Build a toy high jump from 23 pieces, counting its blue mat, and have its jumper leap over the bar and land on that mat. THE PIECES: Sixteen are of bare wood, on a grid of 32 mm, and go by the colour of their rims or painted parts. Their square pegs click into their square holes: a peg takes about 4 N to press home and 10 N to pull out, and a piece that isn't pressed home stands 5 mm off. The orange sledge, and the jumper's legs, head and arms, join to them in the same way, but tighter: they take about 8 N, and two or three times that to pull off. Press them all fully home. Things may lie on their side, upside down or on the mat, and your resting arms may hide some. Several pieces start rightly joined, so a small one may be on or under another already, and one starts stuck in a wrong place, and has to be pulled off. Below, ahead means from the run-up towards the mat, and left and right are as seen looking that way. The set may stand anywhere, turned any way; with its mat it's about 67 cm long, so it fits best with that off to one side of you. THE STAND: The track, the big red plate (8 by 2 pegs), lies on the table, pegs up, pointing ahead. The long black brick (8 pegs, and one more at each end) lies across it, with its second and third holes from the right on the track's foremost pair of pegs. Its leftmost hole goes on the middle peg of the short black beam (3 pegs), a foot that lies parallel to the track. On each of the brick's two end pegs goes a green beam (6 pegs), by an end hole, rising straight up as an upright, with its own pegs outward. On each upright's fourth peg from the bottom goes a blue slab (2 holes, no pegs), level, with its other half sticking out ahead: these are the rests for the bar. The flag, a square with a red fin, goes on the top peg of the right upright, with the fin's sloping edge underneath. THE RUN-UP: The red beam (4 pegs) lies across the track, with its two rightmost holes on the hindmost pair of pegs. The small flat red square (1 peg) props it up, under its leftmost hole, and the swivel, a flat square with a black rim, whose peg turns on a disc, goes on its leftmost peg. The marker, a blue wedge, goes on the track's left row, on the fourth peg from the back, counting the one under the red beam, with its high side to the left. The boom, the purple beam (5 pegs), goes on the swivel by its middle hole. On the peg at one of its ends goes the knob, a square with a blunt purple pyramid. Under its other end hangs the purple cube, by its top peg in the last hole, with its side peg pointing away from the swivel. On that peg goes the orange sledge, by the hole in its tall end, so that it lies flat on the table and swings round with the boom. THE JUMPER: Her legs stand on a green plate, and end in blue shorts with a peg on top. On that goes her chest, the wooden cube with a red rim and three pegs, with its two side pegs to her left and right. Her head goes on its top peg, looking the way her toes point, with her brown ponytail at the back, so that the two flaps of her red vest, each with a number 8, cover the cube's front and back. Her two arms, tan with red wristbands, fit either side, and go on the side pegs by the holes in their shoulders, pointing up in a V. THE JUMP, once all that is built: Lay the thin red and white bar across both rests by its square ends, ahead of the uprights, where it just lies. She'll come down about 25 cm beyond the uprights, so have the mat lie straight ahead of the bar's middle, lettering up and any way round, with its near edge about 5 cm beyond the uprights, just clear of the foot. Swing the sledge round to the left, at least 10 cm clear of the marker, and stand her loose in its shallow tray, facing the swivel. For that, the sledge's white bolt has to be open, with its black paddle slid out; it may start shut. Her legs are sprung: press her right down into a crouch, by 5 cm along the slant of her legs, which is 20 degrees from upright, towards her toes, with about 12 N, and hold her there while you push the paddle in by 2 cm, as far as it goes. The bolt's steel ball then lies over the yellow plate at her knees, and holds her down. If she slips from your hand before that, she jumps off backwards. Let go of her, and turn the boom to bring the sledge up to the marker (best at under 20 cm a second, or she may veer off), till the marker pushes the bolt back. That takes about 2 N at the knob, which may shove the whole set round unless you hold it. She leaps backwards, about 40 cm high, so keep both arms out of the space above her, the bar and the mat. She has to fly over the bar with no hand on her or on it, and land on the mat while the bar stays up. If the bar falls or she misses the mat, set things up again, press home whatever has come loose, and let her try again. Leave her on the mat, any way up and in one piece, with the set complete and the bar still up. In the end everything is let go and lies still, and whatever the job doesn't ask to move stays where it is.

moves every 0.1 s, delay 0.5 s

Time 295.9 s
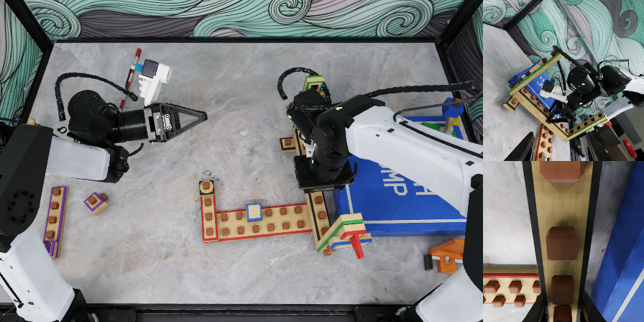C563 R538666315501600499599499511031 L483632339599494510501419441051

R498499501
R498499501
R498499501
R498502501
R498505501501500500490
R498505501
R498507501
R500508500
R501509499
R502510498
R502509497
R502509497
R502508498
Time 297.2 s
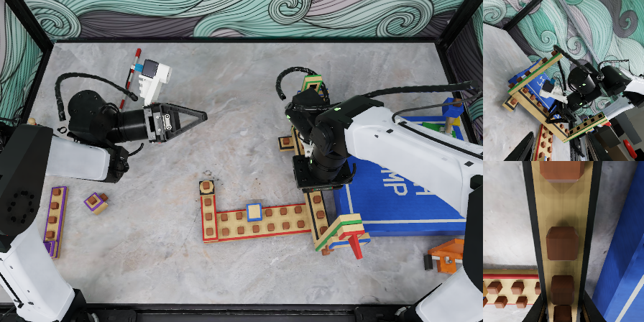C563 R537666316500600501599500512031 L483632339599494510501419441051

R503508498
R503507498
R502506498
R501504499
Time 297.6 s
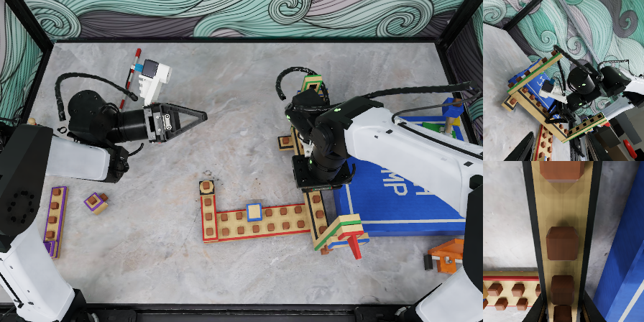C563 R537666316500600501599500512031 L483632339599494510501419441051

R501503500
R501503500
R501503499
R501502499
